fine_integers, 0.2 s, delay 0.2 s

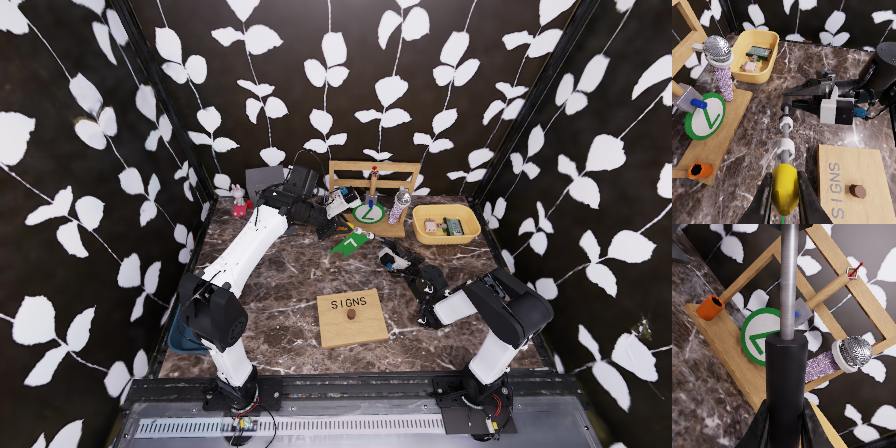R 383 -131 152, 94 33 0, 21 -60 77, 22. L 355 29 284, 19 -77 -61, -97 -23 -2, 19. Camera -131 74 873, 64 -2 -77, -1 -100 1
38322,-13148,15213,16350,11359,19160,2169,35538,2925,28423,18928,-15157,9393,1883

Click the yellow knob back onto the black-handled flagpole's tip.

38279,-12825,15470,16239,11456,19375,900,35741,2015,27383,18838,-15155,9145,648
